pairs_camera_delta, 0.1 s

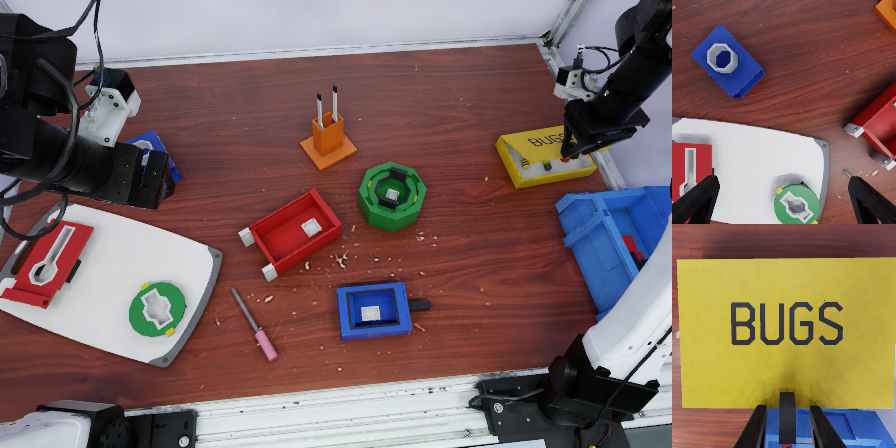R 410 -128 657, 0 48 88, 98 -18 10, 29. L -267 -56 506, 3 7 100, 99 16 -5, 95. Camera 617, 0 -44 -90

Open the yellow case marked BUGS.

R: position x=+7 y=-27 z=-27 rotation rx=+20.7 ry=-2.4 rz=-0.8 grip=+1 | L: position x=+0 y=+0 z=+0 rotation rx=+0.1 ry=+0.0 rz=+0.0 grip=+1
